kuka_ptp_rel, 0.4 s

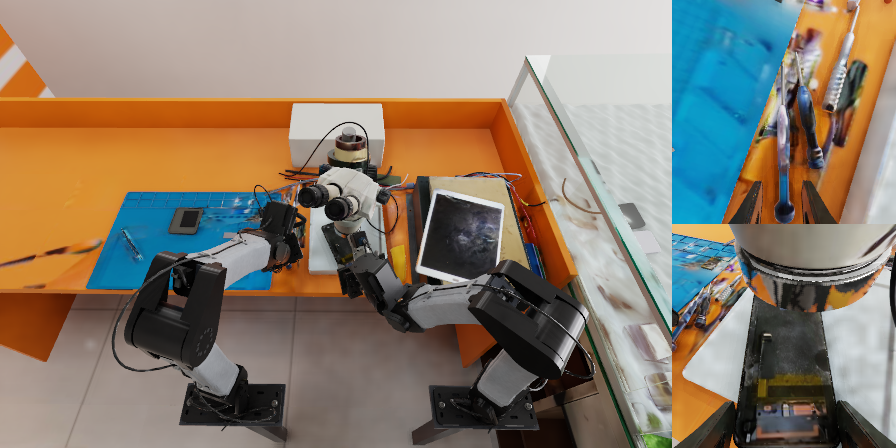R joints 50 95 33 27 21 16, 305 4 57, 77 34 -55, 39 -92 -3, 71. L joints -17 92 47 -20 -8 -36, 342 183 35, 45 2 -89, 32 -93 15, 28. Camera -121 39 841, 57 1 -82, 1 -100 -1

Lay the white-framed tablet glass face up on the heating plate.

R: PTP_REL {A1 0.06, A2 0.07, A3 0.12, A4 -0.19, A5 0.11, A6 0.01}
R: GRIP(59.7)
L: PTP_REL {A1 -0.15, A2 -0.12, A3 -0.24, A4 0.20, A5 -0.20, A6 -0.14}
L: GRIP(26.5)
